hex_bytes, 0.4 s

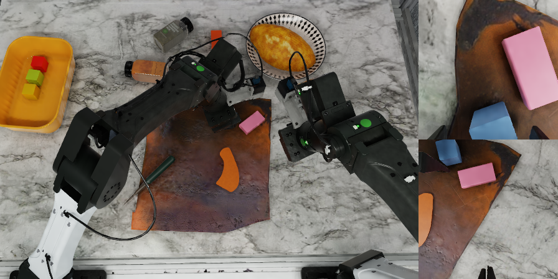R 180 721 284, -17 92 36, 90 0 43, 0. L 56 832 385, 36 93 11, 32 -1 -95, 66. Camera 863, 1 93 36, 100 -2 0

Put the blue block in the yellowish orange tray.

800800800800800800FFF7FA7FF8057FF7F88003F4
